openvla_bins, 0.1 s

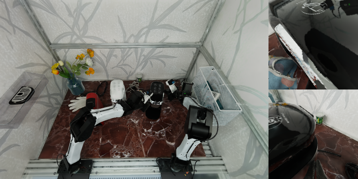R 238 11 947, -58 -24 78, 75 -51 41, 0. L 101 91 890, 66 -7 75, 63 61 -49, 0. Camera 903, -1 -64 -77

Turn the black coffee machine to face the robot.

128 128 128 128 127 128 0 128 128 128 128 128 128 0
